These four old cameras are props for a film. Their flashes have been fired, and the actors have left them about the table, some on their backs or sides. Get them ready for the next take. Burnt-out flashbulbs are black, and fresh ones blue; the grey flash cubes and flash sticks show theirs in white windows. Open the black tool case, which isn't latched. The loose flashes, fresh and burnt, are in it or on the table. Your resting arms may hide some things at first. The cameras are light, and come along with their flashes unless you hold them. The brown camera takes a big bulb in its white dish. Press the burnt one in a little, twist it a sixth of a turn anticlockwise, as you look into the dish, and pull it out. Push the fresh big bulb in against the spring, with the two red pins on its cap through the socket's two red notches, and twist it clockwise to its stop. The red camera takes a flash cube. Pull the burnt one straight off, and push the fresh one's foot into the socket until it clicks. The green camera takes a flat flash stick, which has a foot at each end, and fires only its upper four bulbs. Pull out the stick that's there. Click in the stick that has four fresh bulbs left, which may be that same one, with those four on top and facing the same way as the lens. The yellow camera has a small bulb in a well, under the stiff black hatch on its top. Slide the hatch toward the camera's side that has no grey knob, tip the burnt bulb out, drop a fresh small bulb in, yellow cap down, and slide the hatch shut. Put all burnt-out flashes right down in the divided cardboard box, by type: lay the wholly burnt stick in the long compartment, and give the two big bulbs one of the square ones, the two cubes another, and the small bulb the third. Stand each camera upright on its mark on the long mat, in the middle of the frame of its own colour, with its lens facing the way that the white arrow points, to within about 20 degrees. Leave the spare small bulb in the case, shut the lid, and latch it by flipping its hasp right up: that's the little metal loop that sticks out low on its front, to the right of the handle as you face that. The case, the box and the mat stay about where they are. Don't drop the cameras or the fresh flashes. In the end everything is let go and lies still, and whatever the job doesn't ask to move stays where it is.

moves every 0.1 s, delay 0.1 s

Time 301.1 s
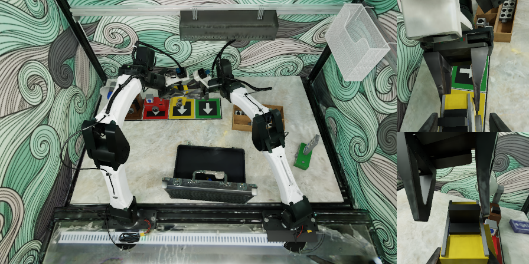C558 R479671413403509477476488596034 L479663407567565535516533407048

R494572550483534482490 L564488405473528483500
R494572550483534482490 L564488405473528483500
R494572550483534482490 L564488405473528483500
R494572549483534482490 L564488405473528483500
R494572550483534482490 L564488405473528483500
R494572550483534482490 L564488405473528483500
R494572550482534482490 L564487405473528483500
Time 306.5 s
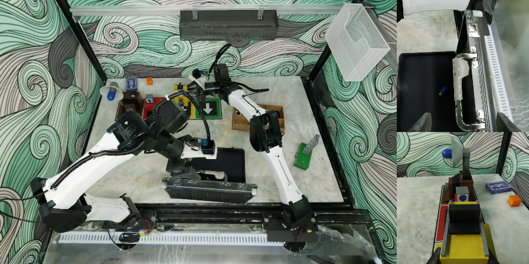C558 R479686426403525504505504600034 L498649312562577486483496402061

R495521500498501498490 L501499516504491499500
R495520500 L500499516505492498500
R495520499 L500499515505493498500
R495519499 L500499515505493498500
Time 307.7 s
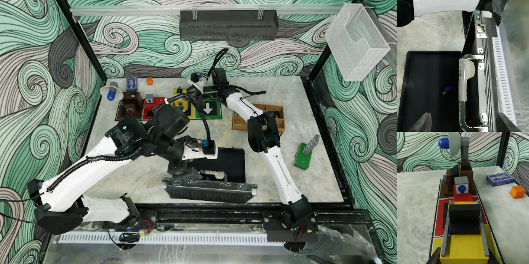C558 R478693426404527505507506600034 L499649315563577493491499400061

R501497500
R501497500
R501497500
R501497500
R501497500
R500497500
R500497500
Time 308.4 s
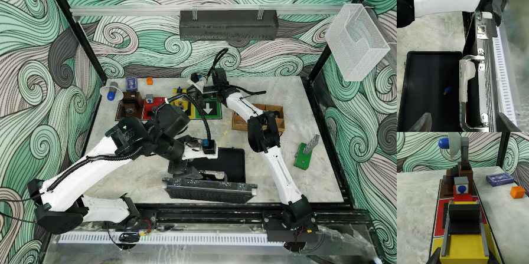C558 R478693426404527505507506600034 L499649315563577493491499400061

R500497500
R500498500
R500498500
R500498500
R500504500 L501500500501500499466
R499510501501499501490 L502499502501499498466
R499514501 L505502502502499498483
R499517501 L508506503502499498500
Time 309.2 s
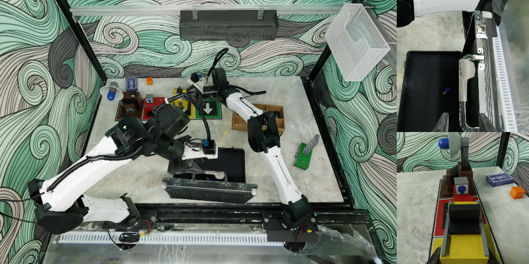C558 R478692427404527505507505600034 L499649315563577494491499400028

R499521500 L510512501
R500523499 L511518500
R500521498 L512519498
R500520498 L512517498
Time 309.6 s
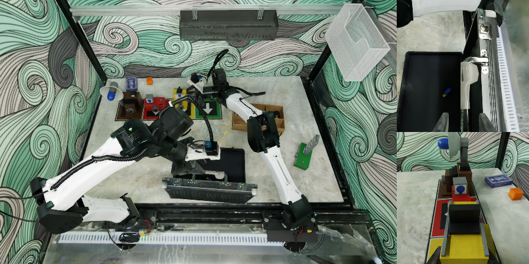C558 R478693427404526505507504600034 L501652315563577493491499400028

R500518498 L512513499503499499500
R500517498 L511510500503499498500
R500517498 L509508500502499499500
R500517498497499499490 L506509500
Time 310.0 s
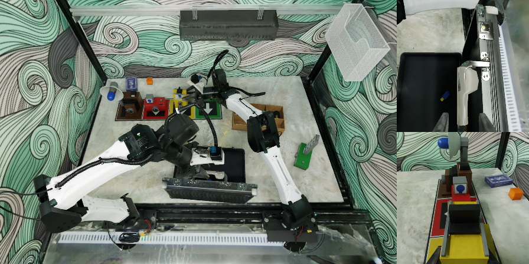C558 R478694427403526505507503600034 L504657314563577493490499400028

R500516498497499499490 L504507500
R500511498 L503506500
R501504499 L503505501
R501503499 L502505500
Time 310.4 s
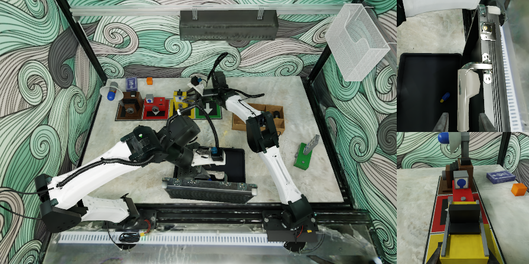C558 R478697427404526504506504600034 L505658314563577494491499400028

R501503499 L502505500
R500503499 L502505500
R500503499 L502503500
R500502499
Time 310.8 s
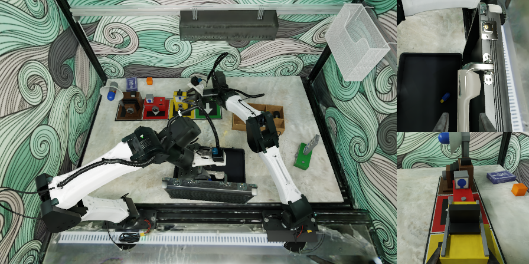C558 R478697427403526504506504600034 L505659314563577494491500400028

R501502499
R501502499
R501502499
R500502499
